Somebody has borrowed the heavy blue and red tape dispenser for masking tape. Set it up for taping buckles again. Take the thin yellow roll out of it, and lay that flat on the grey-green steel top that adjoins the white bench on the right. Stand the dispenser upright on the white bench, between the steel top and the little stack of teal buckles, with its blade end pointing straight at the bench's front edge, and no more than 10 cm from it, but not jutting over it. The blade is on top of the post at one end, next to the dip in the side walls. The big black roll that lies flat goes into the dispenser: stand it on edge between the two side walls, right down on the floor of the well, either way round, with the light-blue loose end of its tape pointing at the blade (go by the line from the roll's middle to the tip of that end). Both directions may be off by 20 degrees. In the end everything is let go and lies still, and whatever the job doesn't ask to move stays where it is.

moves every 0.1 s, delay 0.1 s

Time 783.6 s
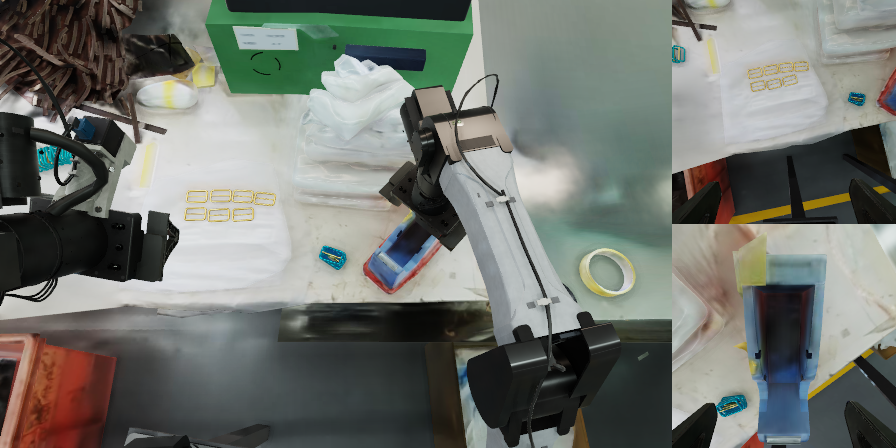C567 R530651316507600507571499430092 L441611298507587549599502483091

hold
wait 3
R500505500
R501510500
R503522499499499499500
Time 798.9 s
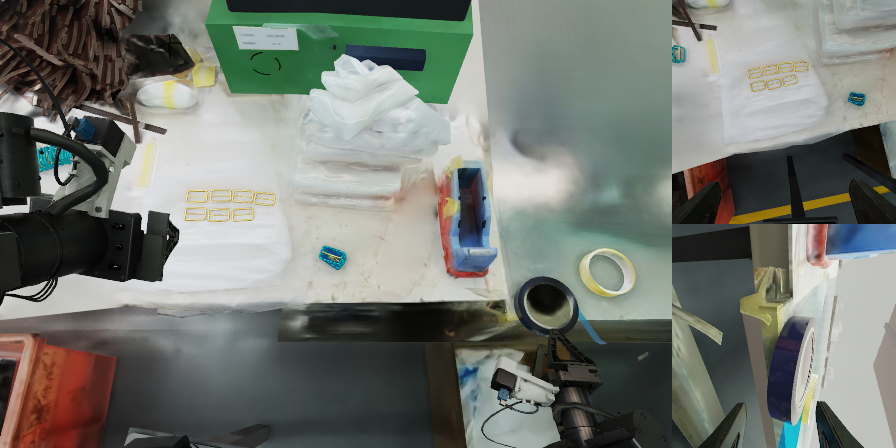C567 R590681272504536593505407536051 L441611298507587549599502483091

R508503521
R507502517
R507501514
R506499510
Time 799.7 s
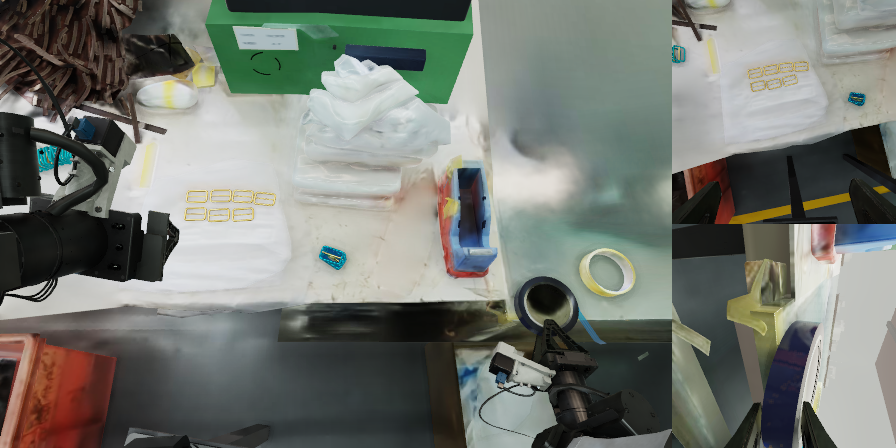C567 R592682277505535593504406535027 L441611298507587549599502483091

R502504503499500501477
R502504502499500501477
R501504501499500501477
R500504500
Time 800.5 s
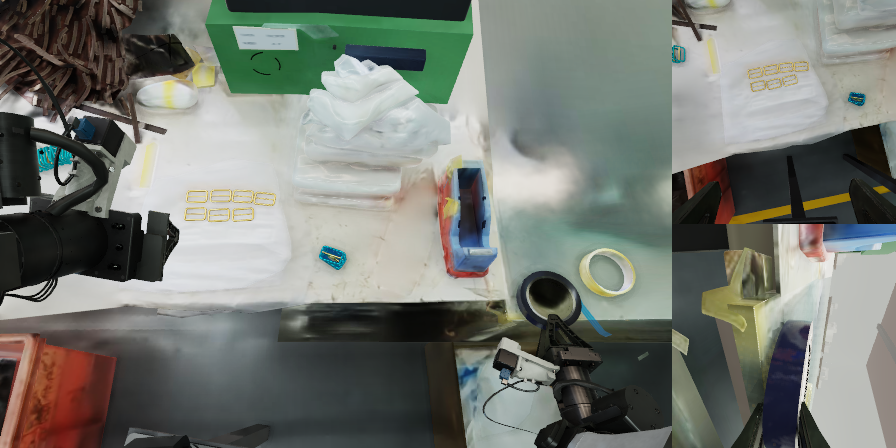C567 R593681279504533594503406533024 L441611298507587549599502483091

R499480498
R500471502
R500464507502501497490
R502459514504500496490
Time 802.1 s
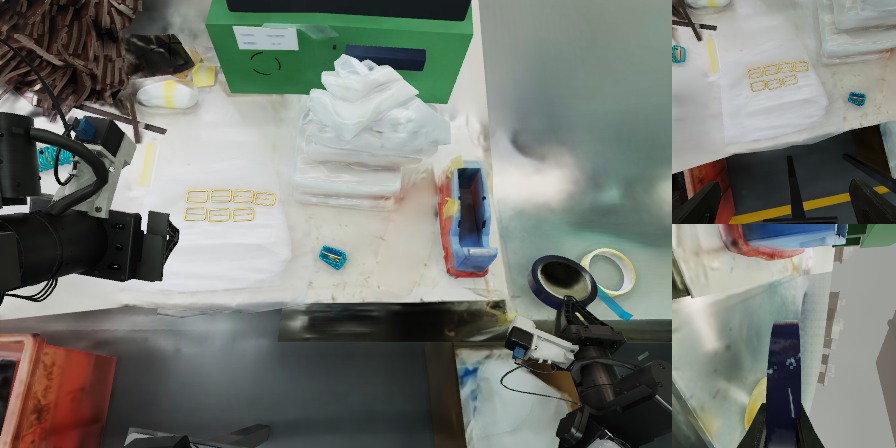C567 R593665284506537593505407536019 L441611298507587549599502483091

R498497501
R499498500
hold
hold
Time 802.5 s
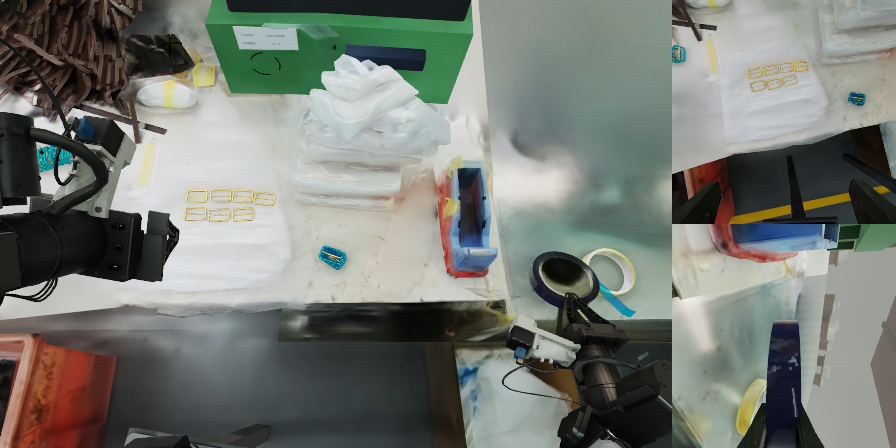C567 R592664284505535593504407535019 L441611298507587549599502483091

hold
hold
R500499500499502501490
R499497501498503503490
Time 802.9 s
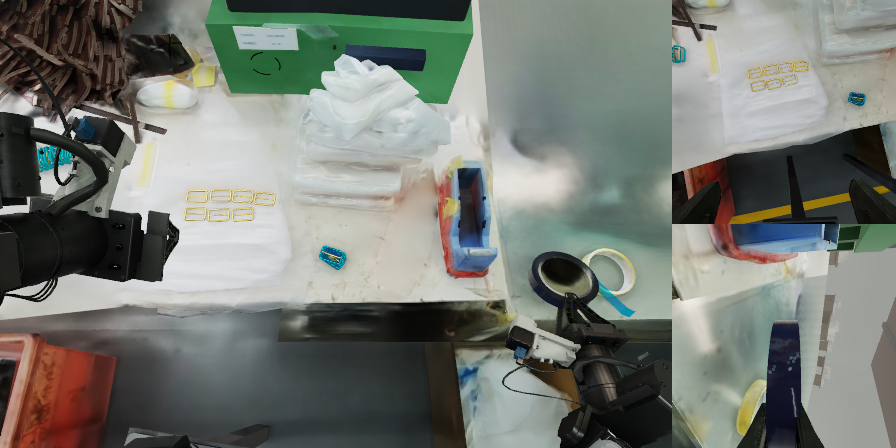C567 R592664284504536593504407536019 L441611298507587549599502483091

R498491504497507506490
R498487507495510509490
R499482509493515512490
R501478510492519514490
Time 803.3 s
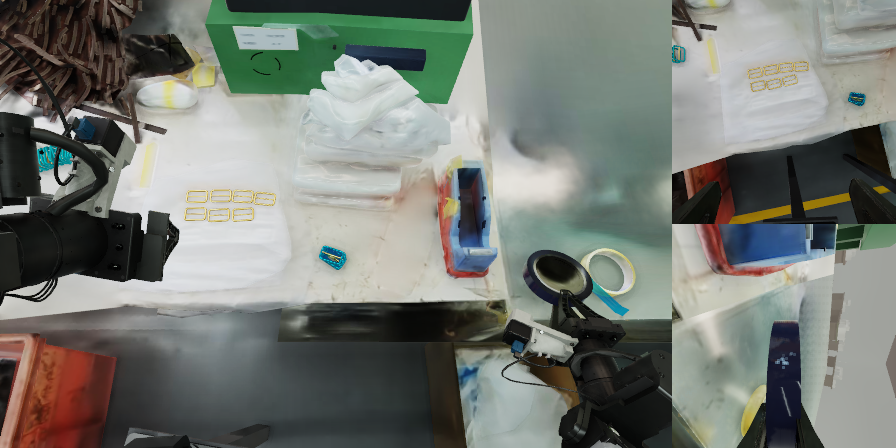C567 R589661286504541591513410541019 L441611298507587549599502483091

R503476511492521515490
R505476511492523515490
R503478513492524516490
R500479515492524516490
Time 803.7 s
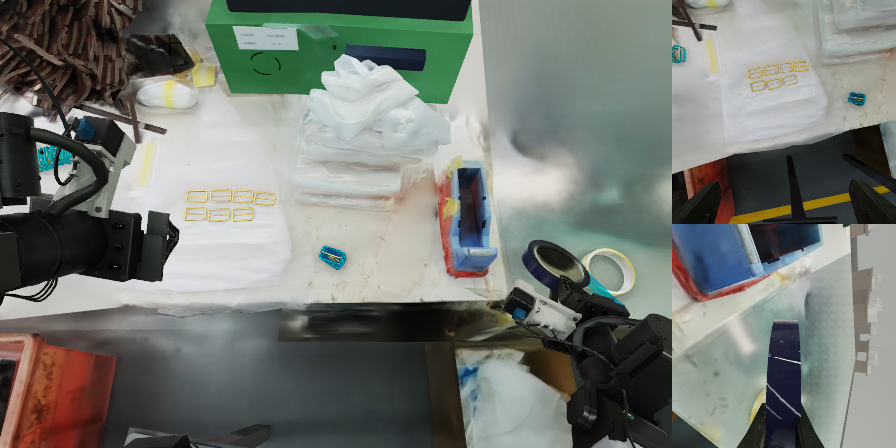C567 R585654289509553585533419547019 L441611298507587549599502483091

R497480519492524516490
R495481522492524516490
R493487525491525517490
R492490525490525517490
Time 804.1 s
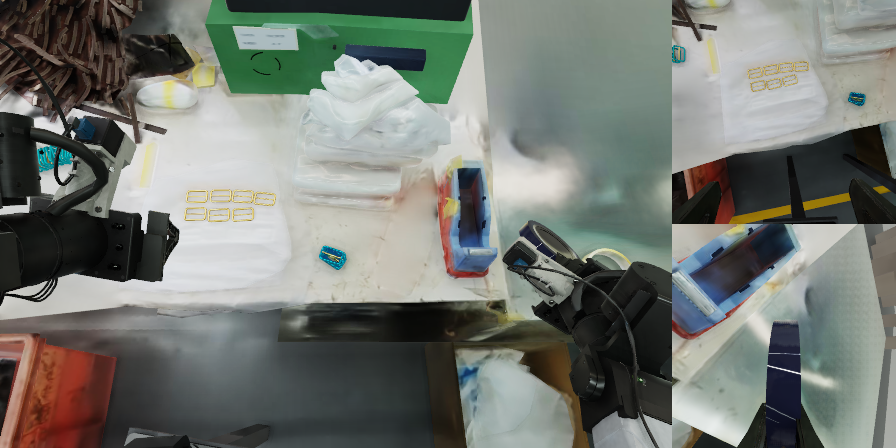C567 R580645295512563577554431548019 L441611298507587549599502483091

R491490527490525517490
R490488528491525516490
R489488529491525516490
R488488528491525516490
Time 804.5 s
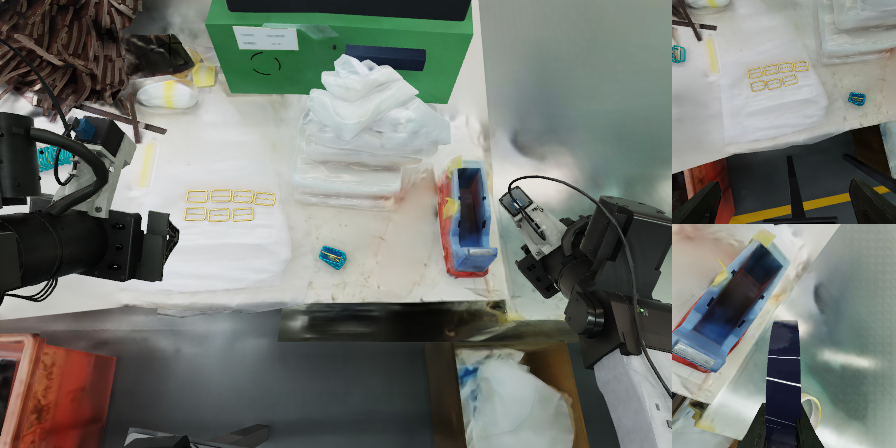C567 R573640304512574566574449544019 L441611298507587549599502483091

R488491529492524516490
R487494529492524516490
R487500527491523516490
R487505526491522516490
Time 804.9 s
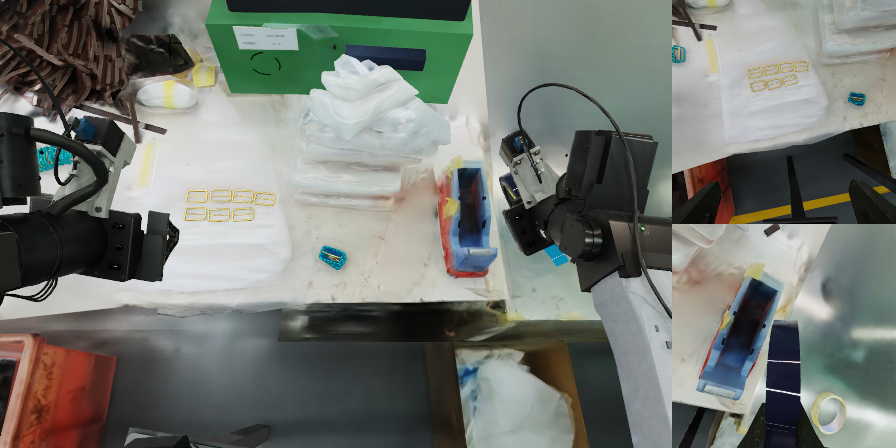C567 R566633312510583555589468532019 L441611298507587549599502483091

R492508519494517511490
R492511517494515511490
R491513514493514510490
R490514516493513511490
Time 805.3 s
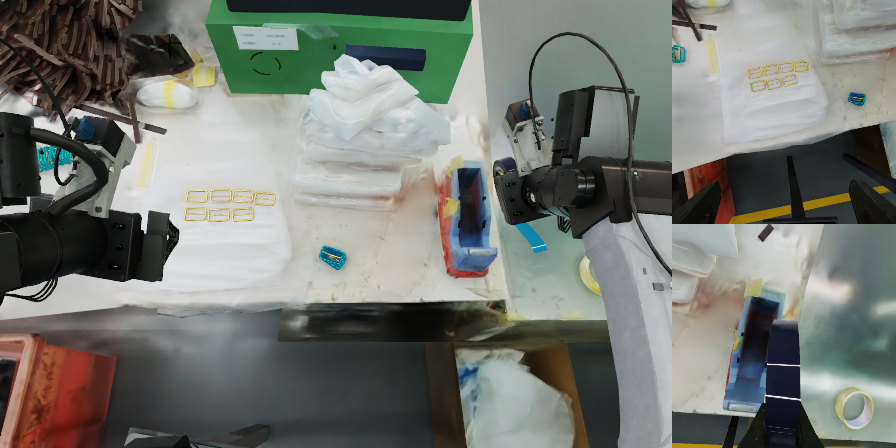C567 R563632318508587548597482518019 L441611298507587549599502483091

R492515512494509508490
R493514510495508507490
R493513509495507506490
R493513510494507506490
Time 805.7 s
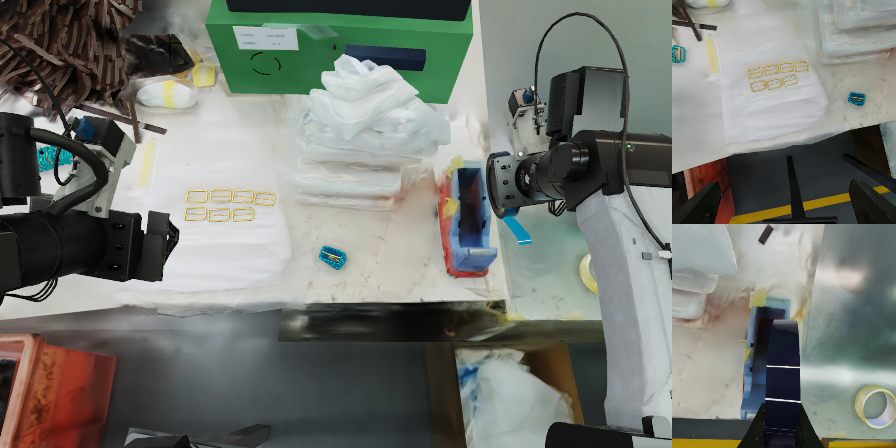C567 R561633321504590544599491509019 L441611298507587549599502483091

R492515510494507506490
R494516509495506504490
R494516508495505504490
R494515507494505504490
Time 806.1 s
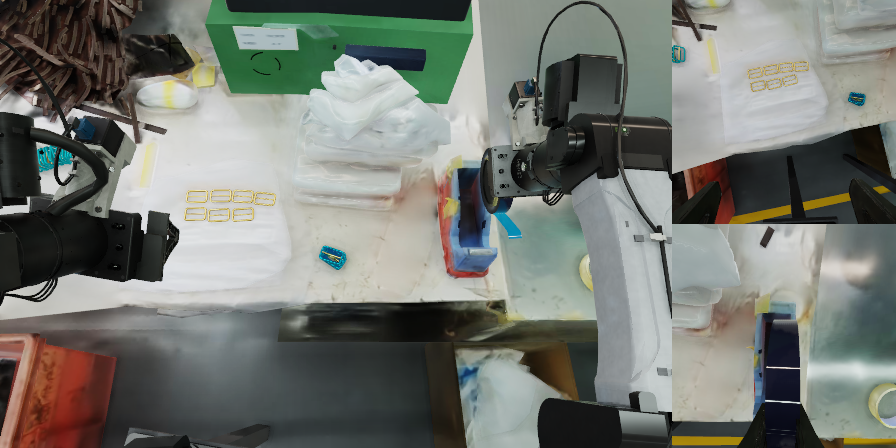C567 R559633324501591542600497504019 L441611298507587549599502483091

R496515506495504503490
R497515505496502502490
R498514503496501500490
R499514503497501500490
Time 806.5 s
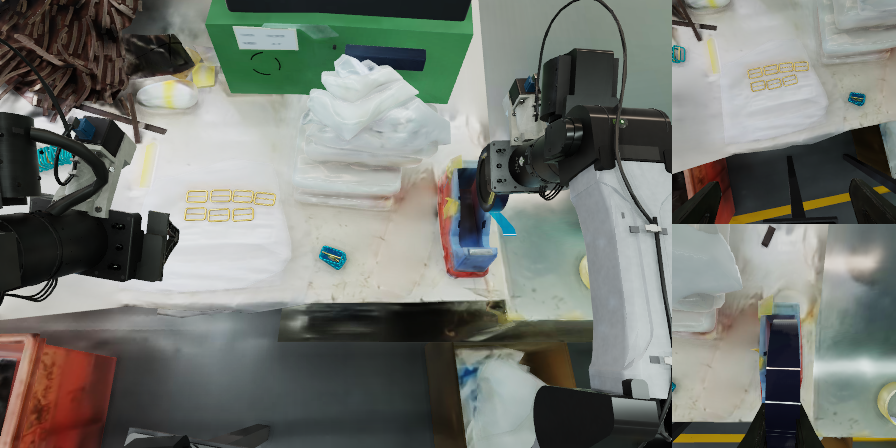C567 R558633325499591540600500501019 L441611298507587549599502483091

R499515503496501499490
R499515503496501499490
R499513503497501499490
R501508501
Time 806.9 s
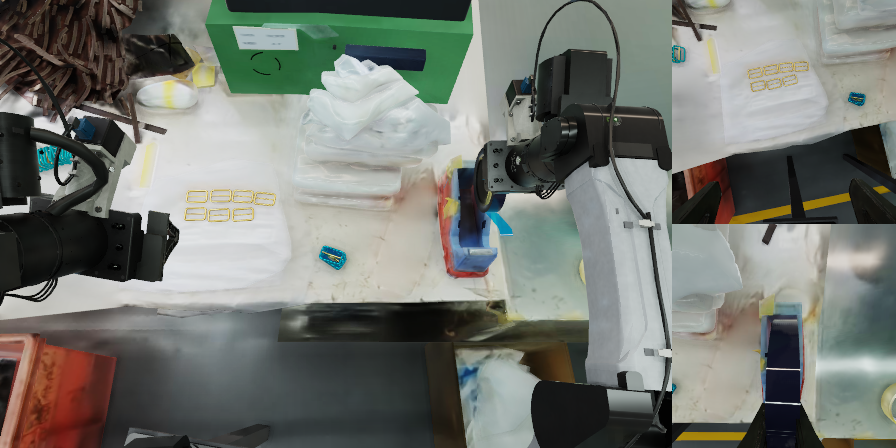C567 R558635325499592539600501501019 L441611298507587549599502483091

R502502500
hold
hold
hold
hold
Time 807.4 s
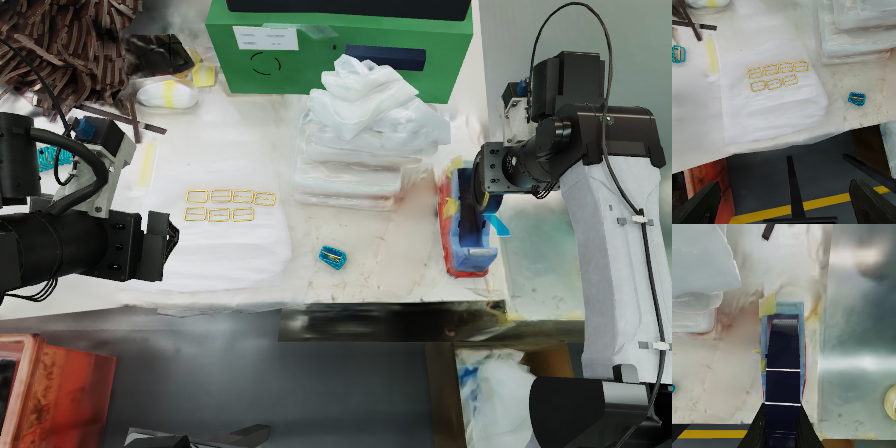C567 R557636326499593538600501500019 L441611298507587549599502483091

hold
hold
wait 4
R499503499
R499505500499500500490
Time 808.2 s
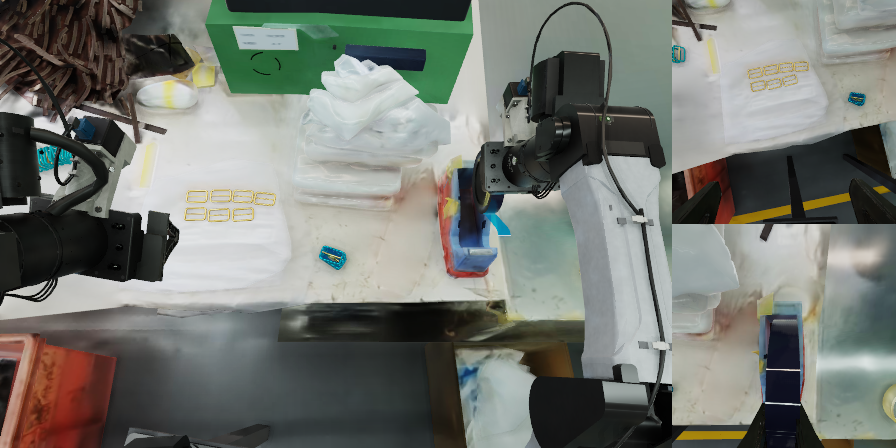C567 R558636326500593538600500500019 L441611298507587549599502483091

R499510501
R499515502498501500490
R498522500
R499526500
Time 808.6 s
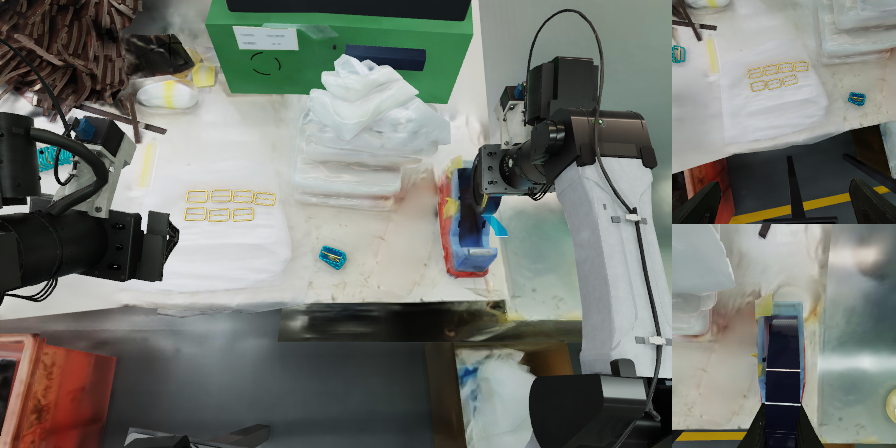C567 R558639327500593538600500500019 L441611298507587549599502483091

R499529498
R499524497
R499513497
R499507498
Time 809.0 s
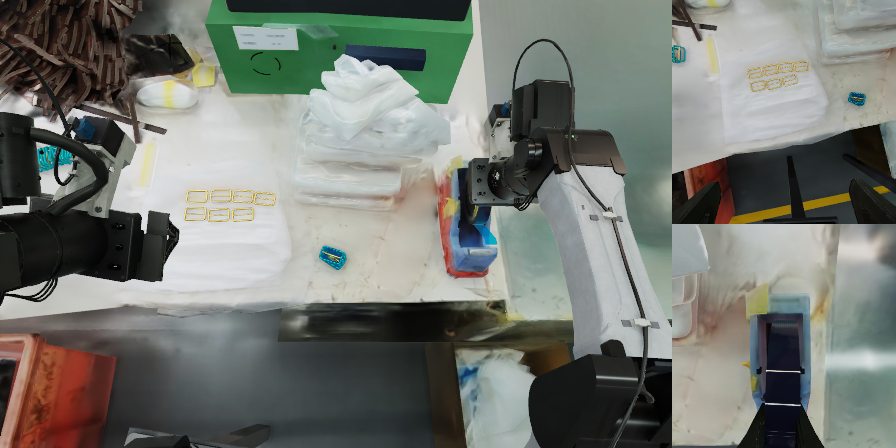C567 R558650327500594535600500499019 L441611298507587549599502483091

R499504499
R499503498
R499500498
R499499498
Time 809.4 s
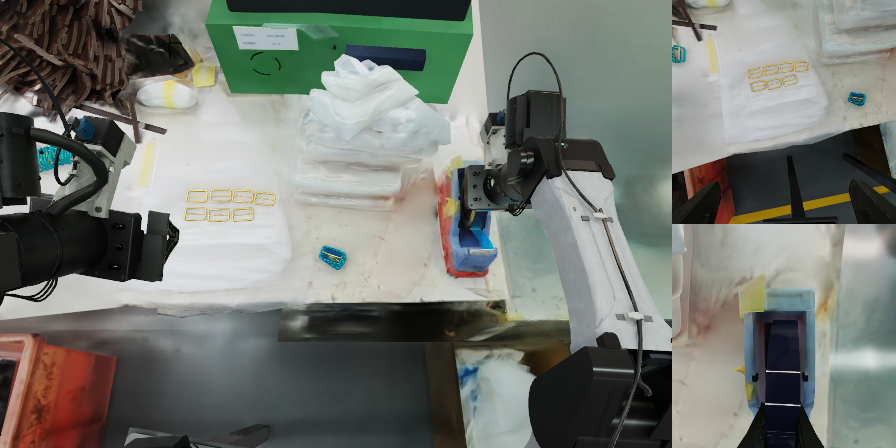C567 R558654327500594535600500499019 L441611298507587549599502483091

R499500498
R499502497
R499503496
R499505495
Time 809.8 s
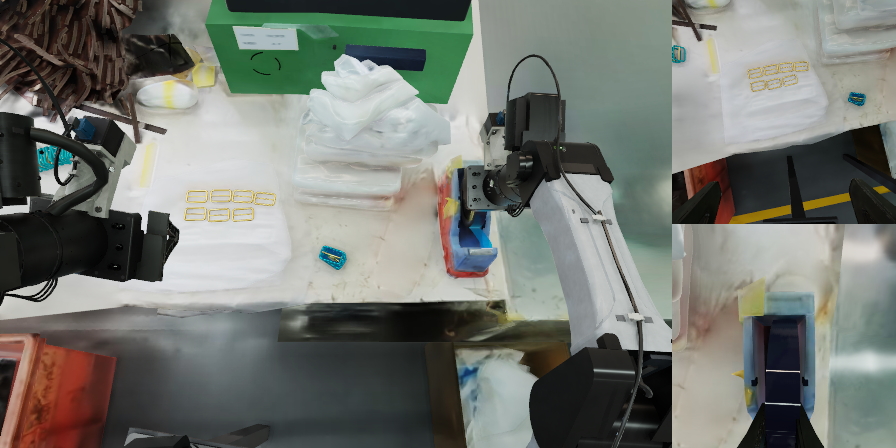C567 R558654327500593537600500499019 L441611298507587549599502483091

R499505495
R499504495
R499504495
R499504495
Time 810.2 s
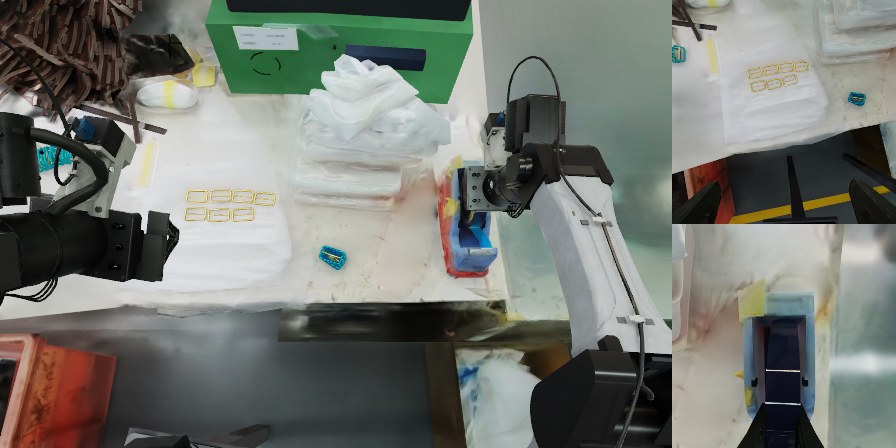C567 R558655327500593538600500499019 L441611298507587549599502483091

R499504496
R499504496
R499504496
R499504496
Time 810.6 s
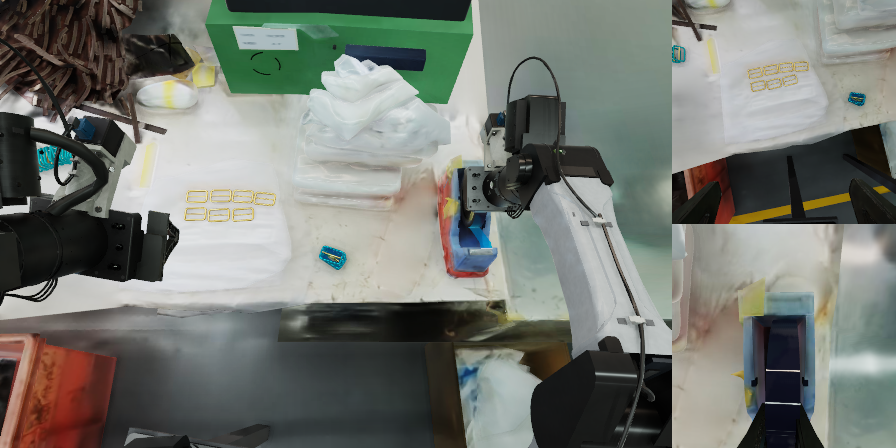C567 R558655327500593538600500499019 L441611298507587549599502483091

R499504497
R499503498
R499503498
R500501500500500500540
R500499501501500500540
R500497502501500500530
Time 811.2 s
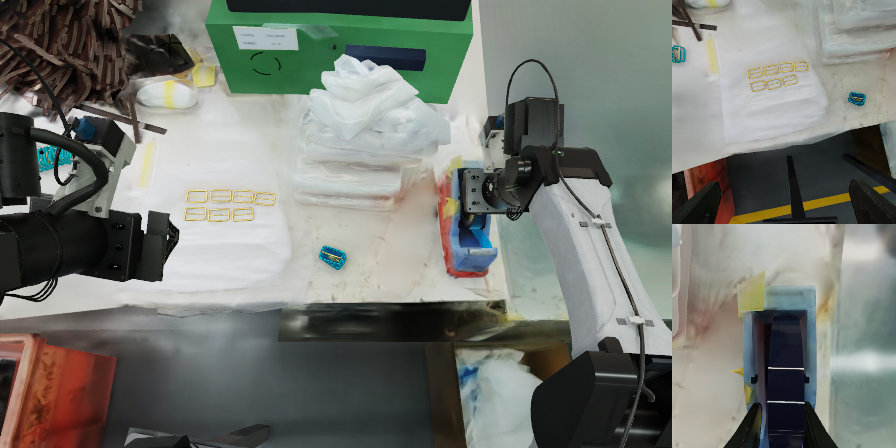C567 R557656326500593536600500499043 L441611298507587549599502483091

R501491507504500500500
R501486506504500500500
R501483505504500500500
R502474502504500500500
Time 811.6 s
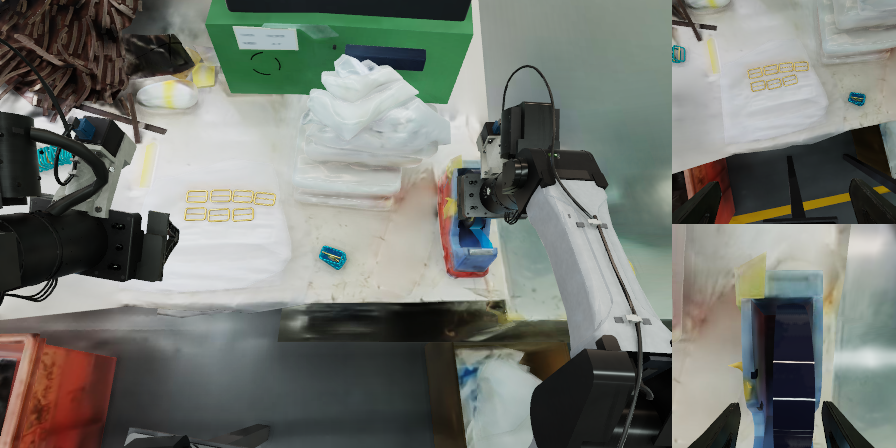C567 R557657324500594533600500499059 L441611298507587549599502483091

R502463501506500500500
R502449501508500500500
R502433502511500500500
R502421503514500500500
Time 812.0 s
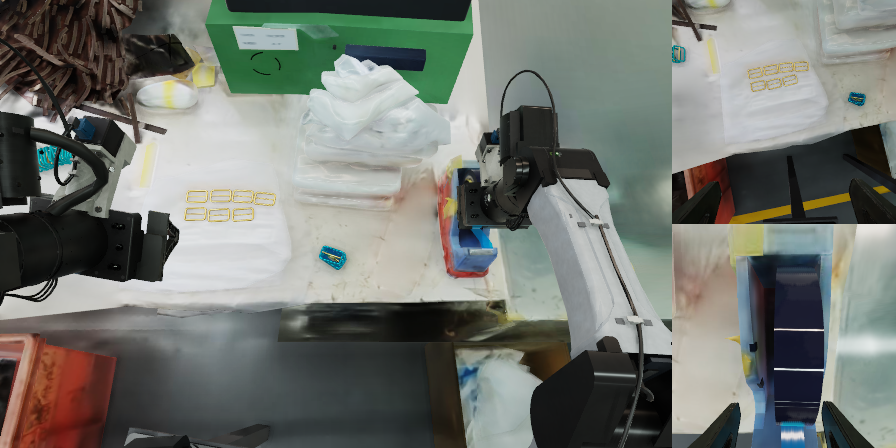C567 R557656319500597525600501499059 L441611298507587549599502483091

R503416502516500500500
R503428503515500500500
R503441505513500500500
R503456507512500500500
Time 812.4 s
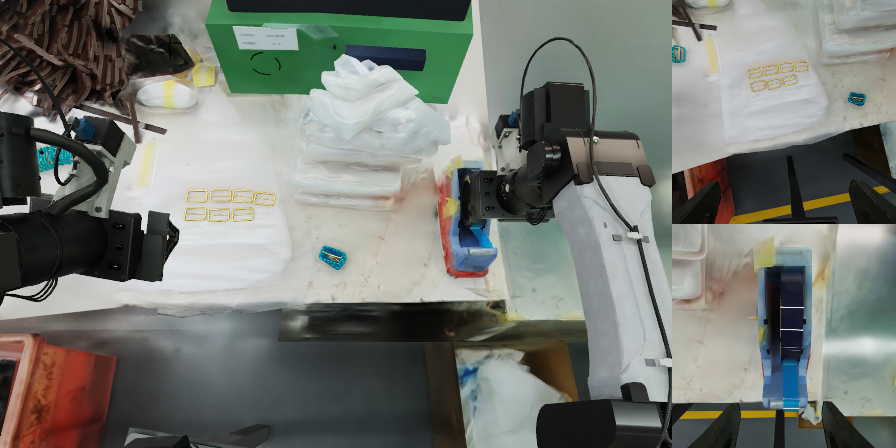C567 R556641316500596528600500499059 L441611298507587549599502483091

R503465509511500500500
R503469509511500500500
R503469510511500500500
R503469509510500500500
R503469509511500500500
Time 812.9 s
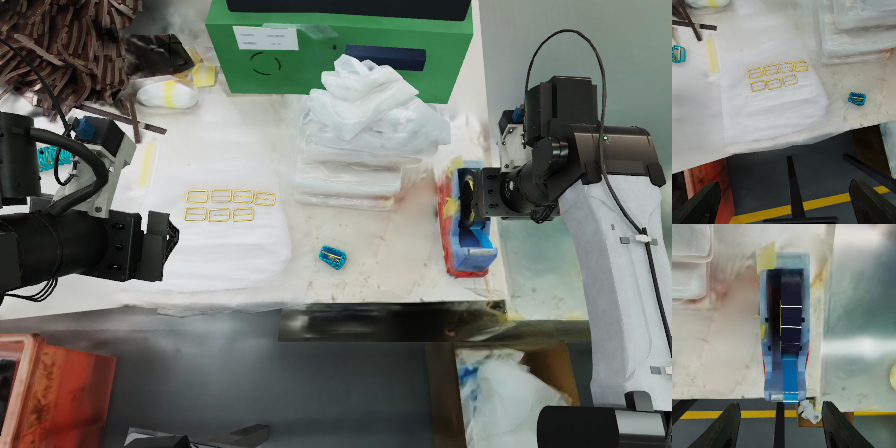C567 R556638316500596529600500499059 L441611298507587549599502483091

R503473507509500500500
R502482504506500500500
R501490504504500500500
R501499502
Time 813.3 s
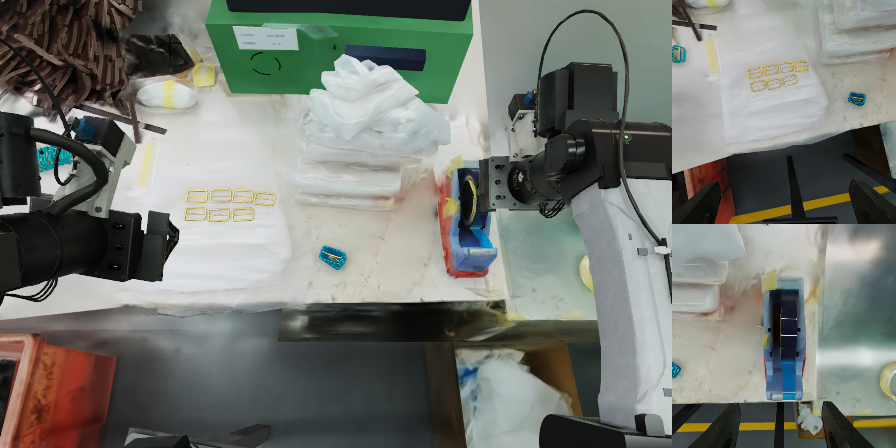C567 R557632317500593537600500499059 L441611298507587549599502483091

R501501502
hold
hold
hold
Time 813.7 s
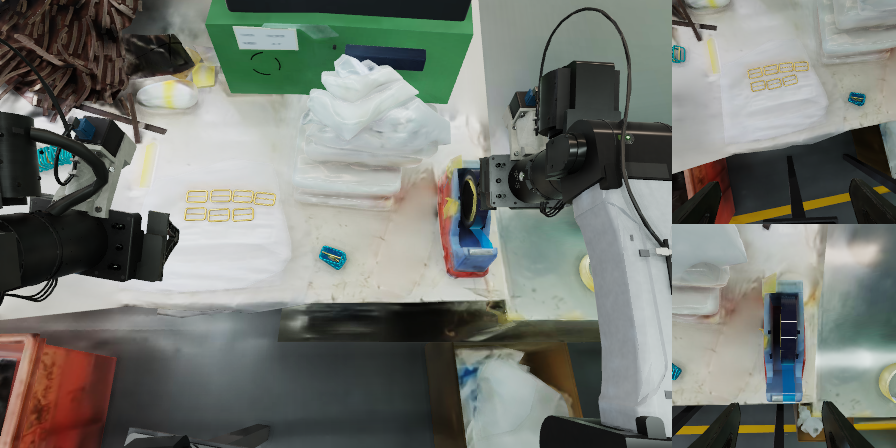C567 R557631317500593538600500499059 L441611298507587549599502483091

hold
hold
hold
hold
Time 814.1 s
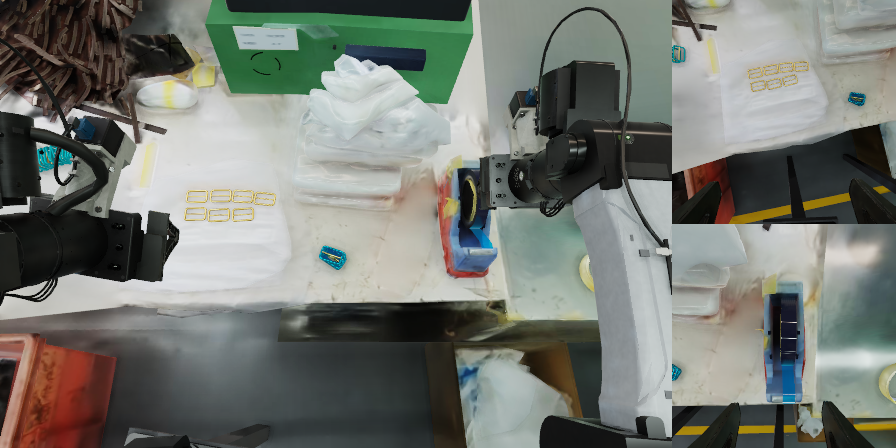C567 R557631318500593538600500499059 L441611298507587549599502483091

hold
hold
hold
hold
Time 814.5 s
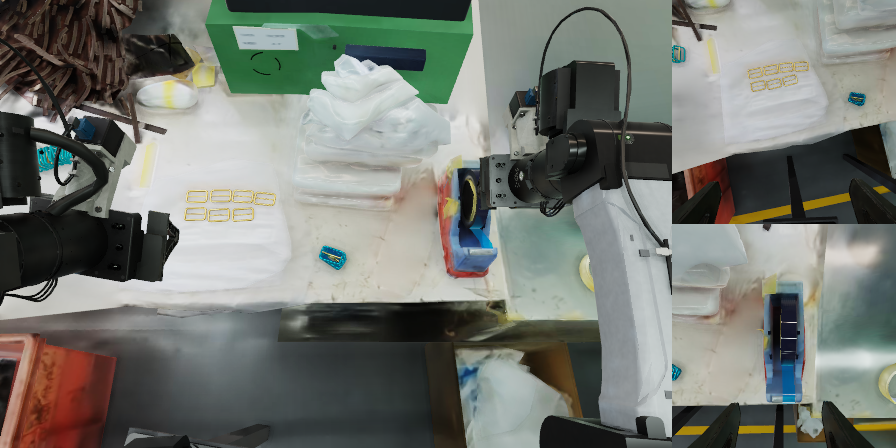C567 R557631318500593538600500499059 L441611298507587549599502483091

hold
hold
hold
hold
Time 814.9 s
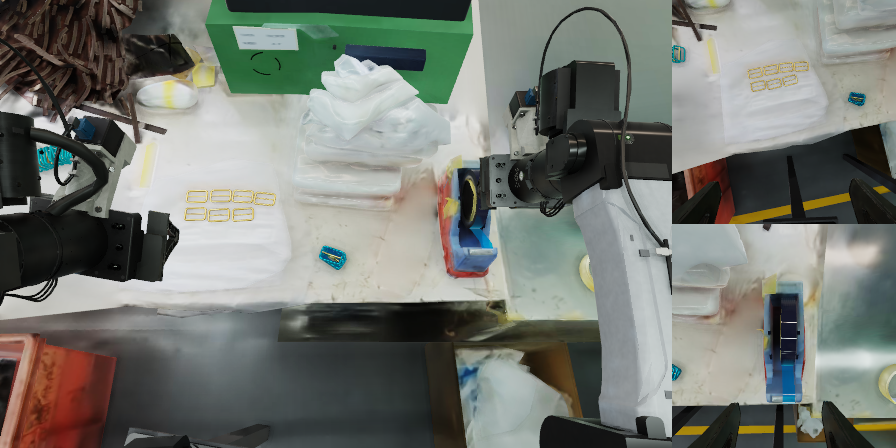C567 R557631318500593538600500499059 L441611298507587549599502483091

done
